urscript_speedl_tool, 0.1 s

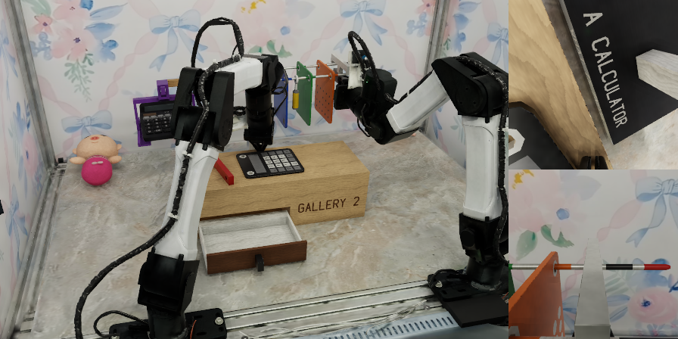R 229 436 1252, -22 -12 97, 97 0 23, 10. L 15 563 1125, 4 93 36, 9 -36 93, 0. Camera 701, 0 49 87, 100 0 0

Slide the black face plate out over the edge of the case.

speedl(in_tool([-0.007, -0.016, 0.000, 0.00, 0.00, 0.00]), a=5) # right
rq_move(255) # right
speedl(in_tool([-0.019, -0.058, -0.021, 0.00, 0.00, 0.00]), a=5) # left
rq_move(255) # left
